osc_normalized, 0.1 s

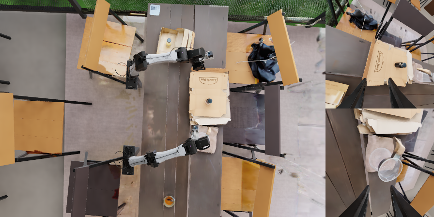R 471 -149 191, 28 0 -96, 96 1 28, 46. L 487 356 232, 64 -16 -75, 18 -92 34, 47. Camera 228 8 1987, 0 3 -100, 100 4 0

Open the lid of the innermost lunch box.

[0.000, 0.000, 0.000, 0.000, 0.000, 0.000, 0.02, -0.088, 0.134, 0.035, -0.097, 0.001, 0.113, 0.02]
